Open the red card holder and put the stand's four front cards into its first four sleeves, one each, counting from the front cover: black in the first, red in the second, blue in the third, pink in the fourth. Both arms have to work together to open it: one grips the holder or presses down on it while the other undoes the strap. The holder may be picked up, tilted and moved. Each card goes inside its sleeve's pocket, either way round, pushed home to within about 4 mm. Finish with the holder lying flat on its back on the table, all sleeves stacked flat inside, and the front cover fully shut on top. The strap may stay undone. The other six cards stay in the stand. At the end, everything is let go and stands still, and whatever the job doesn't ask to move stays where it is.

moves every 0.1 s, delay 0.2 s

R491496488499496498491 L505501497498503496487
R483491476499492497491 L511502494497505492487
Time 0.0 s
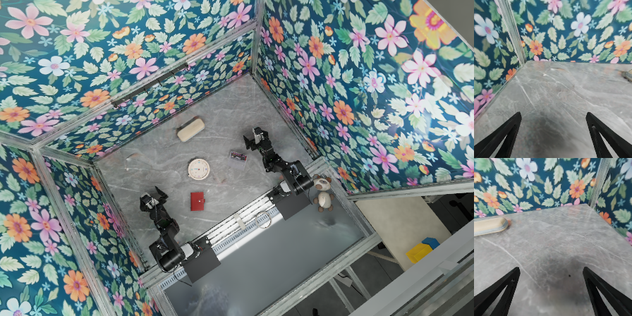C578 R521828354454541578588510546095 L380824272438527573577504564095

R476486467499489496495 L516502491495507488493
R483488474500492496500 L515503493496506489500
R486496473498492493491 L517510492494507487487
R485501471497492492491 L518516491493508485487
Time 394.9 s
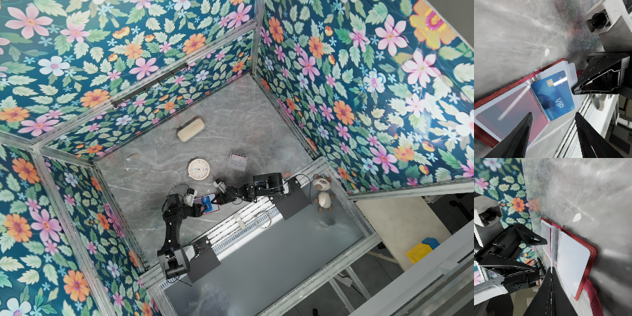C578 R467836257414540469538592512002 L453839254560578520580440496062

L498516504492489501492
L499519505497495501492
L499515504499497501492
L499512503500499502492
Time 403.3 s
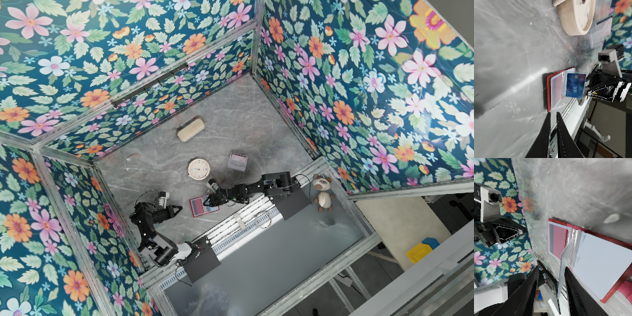C578 R460829255421554471552584516040 L425831252569567529565426517010

R472494490 L514496485493502493500
R475502491 L513496486493501493500
R480504493 L512497487493501494500
R485502495 L510499489494500495500
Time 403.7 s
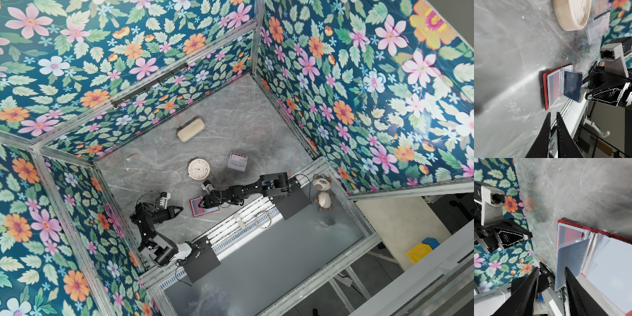C578 R453826252422555471553583517040 L426830251571565527564425515010

R487500495 L507500491496500496500
R487499495 L504501494497500498500
R487500495 L501501497
R487501495
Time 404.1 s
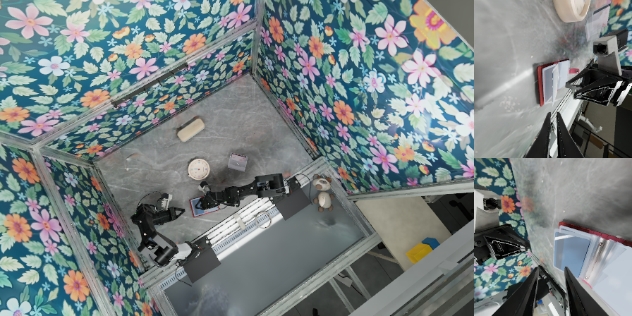C578 R449828251423557471554582517040 L429829248574563524560422518010

R487500496
R486499495
R488498496
R491496496
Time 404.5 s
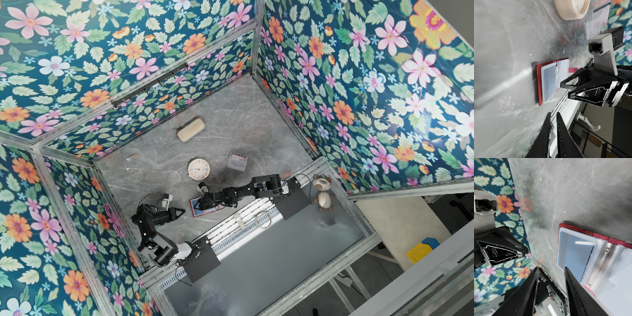C578 R446830250423557471555582517040 L429829248574563523560422518010

R493496497
R494495497
R494495497
R494495497
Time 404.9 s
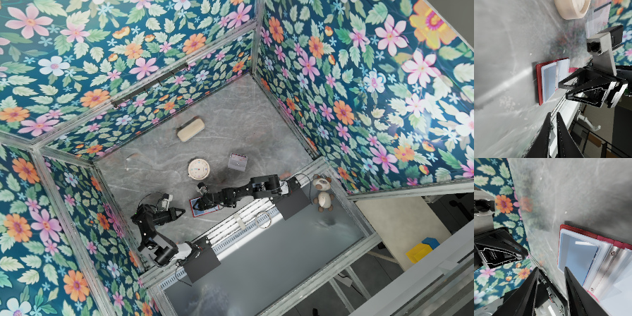C578 R445831250423557471555582517040 L429829248574563523560422519010

R494495498
R495495499
R496495500
R497496500
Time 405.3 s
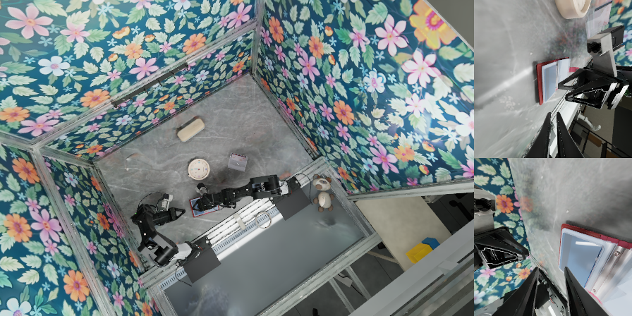C578 R444830249423557471554582517040 L429829248574563523560422519010

R499498500
hold
hold
hold
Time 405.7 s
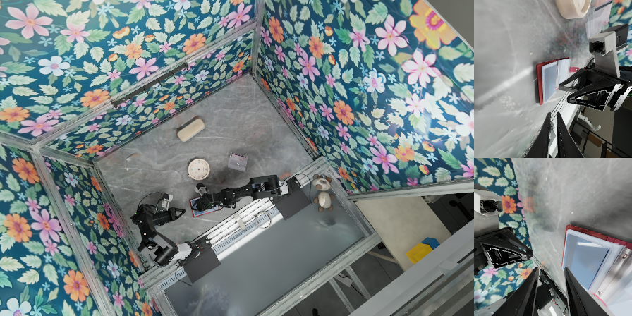C578 R444829249422555471552584517040 L429829248574563523560422519010

hold
R512492503 L511499510505500504510
R523482507 L521499519510500507510
R530478509 L525497524513499508506
R533475519503495497500 L524494532517497509510
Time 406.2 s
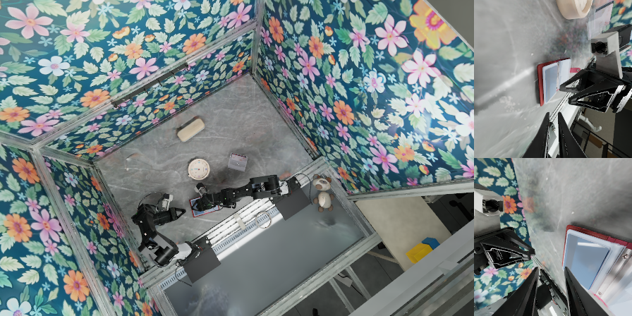C578 R444829250422555471552583517040 L431830248573564523562423518017

R532479528505491495500 L521494536518495508510
R534490534507488492500 L522494537518495508505
R539499534509485489496 L523492540519495508510
R543503529509481487500 L522491543520495508510
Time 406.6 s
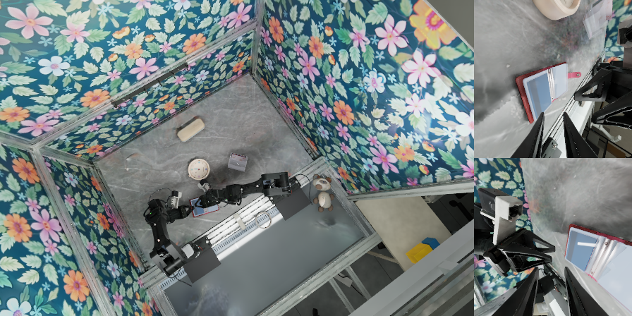C578 R450820256421554472551584520040 L441831253566569528570429508029

R544504524508480487500 L520491543520495507506
R543500524508479488500 L519491544521494508510
R541495524507479490500 L519491545521494510510
R538491522507479491500 L518489545521494510505
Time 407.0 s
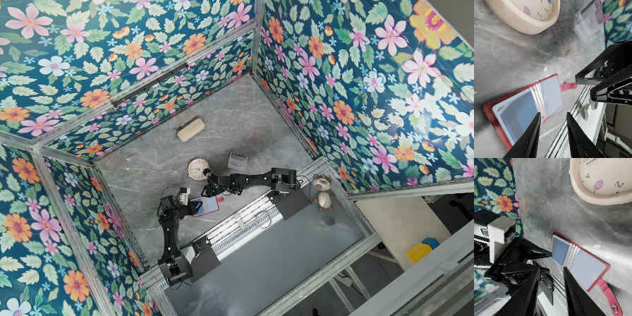C578 R459820269430565469556576532037 L451831260561570537576434499041

R539492523506479491495 L517485548523494511510
R542494522506478490495 L517484549524493511510
R542495520505479491500 L517483547524493511506
R543497520505479490500 L518481548525493511510
